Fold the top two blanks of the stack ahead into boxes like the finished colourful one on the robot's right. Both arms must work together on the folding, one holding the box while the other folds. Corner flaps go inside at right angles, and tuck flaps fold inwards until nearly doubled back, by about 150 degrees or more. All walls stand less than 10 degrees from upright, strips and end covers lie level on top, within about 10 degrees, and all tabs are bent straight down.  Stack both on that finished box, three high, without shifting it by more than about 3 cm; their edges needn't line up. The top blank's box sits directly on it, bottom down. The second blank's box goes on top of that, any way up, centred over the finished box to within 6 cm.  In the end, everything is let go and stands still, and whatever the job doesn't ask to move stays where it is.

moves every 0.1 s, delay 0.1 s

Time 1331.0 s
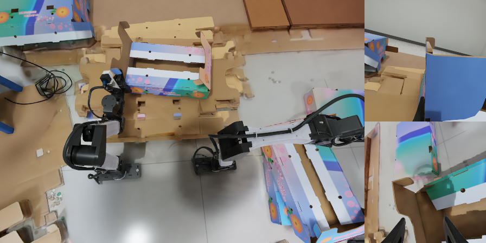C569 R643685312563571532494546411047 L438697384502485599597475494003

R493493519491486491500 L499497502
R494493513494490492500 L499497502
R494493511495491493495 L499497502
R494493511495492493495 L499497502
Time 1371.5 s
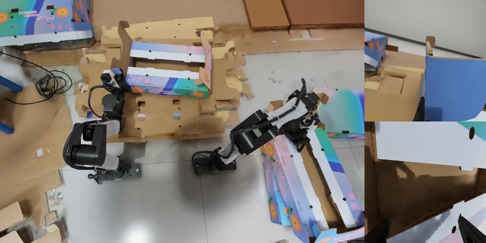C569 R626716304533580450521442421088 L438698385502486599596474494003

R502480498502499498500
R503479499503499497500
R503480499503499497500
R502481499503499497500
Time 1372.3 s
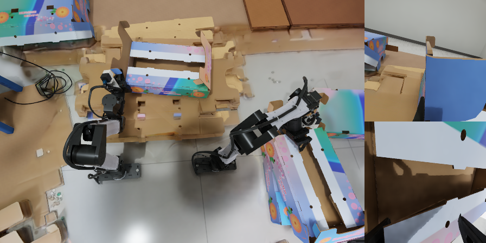C569 R626712304533580450522442422088 L438698385502486599596474494003

R502486499503500497500
R502486498503500497500
R500485503503500497500
R497486508502499498500
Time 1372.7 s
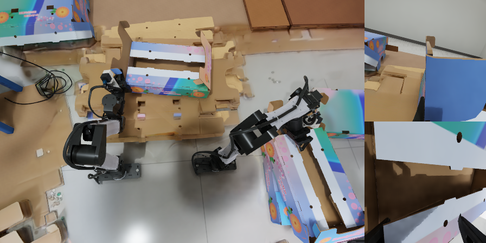C569 R626711304534580450521442421088 L438698385502486599596474494003

R495485512
R494484513
R495483515502501498500
R495484514502501498500
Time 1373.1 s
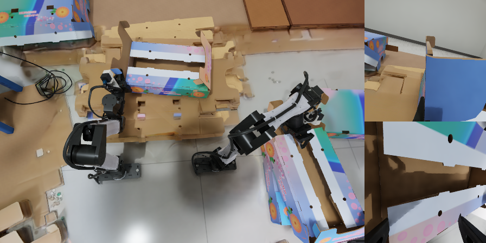C569 R624706306534580451522442422088 L438698385502486599596474494003

R498491511502501498500
R501499507
R501502504
R501503504
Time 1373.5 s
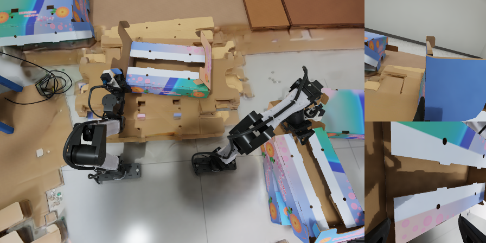C569 R623702308536580452521443421088 L438698385502486599596474494003

R501503504
R501503504
R501502504
R501502503
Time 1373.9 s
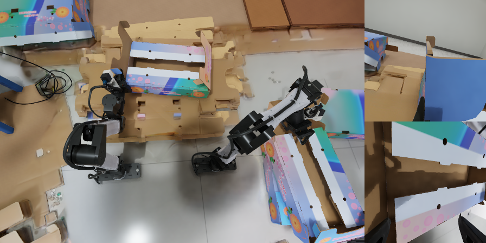C569 R623702309536580452520443420088 L438698385502486599596474494003

R500502502
hold
hold
hold
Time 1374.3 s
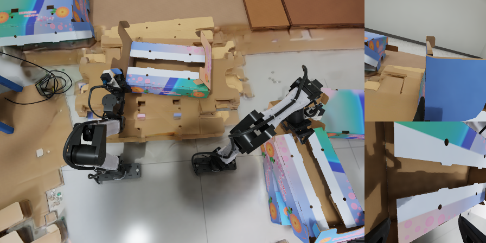C569 R623702309536580452520443421088 L438698385502486599596474494003

hold
R500504499
R499507498500501500500
R498510496
R498513495
R500515492
R502515490
R502514488
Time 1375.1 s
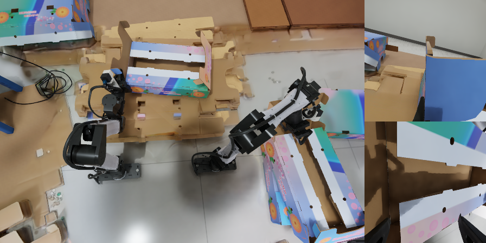C569 R624706309535580451520443420088 L438698385502486599596474494003

R503513485
R502513485
R502512485
R501512486
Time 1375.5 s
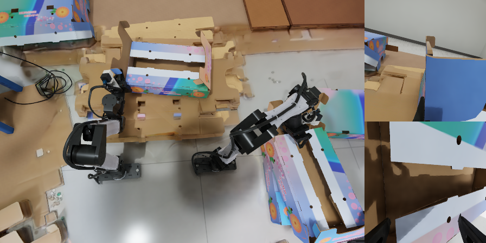C569 R626711307535580451519443420088 L438698385502486599596474494003

R501511485
R499503488
R497496491
R497491494
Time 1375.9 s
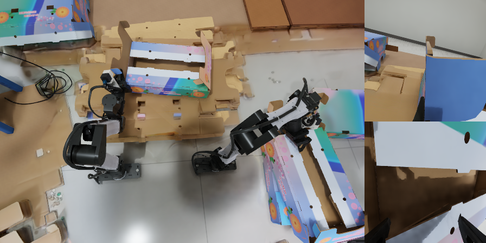C569 R627715304534580451520442421088 L438698385502486599596474494003

R497489494
R498487494
R499485495502500497500
R500484496502500497500
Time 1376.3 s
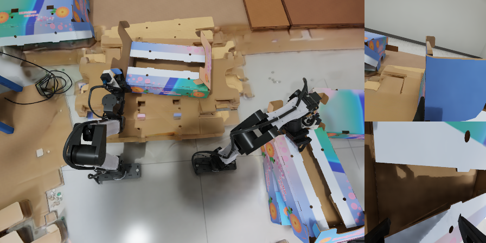C569 R627714304534580450521442421088 L438698385502486599596474494003

R499484495502500497500
R500485496502500497500
R499485495502500498500
R499485495
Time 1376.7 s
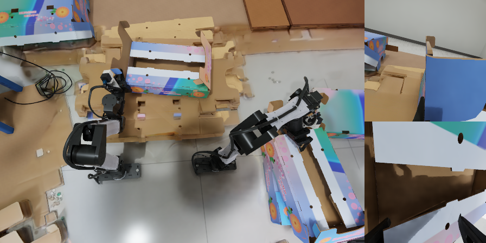C569 R627712304534580451521442421088 L438698385502486599596474494003

R500485495502500498500
R499486496502500497500
R499486496502500497500
R499488495
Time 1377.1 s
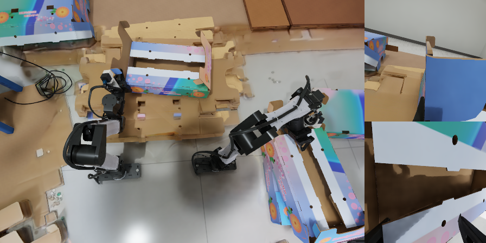C569 R627710304534580451521443421088 L438698385502486599596474494003

R499489496
R499490496
R499490496
R497489500
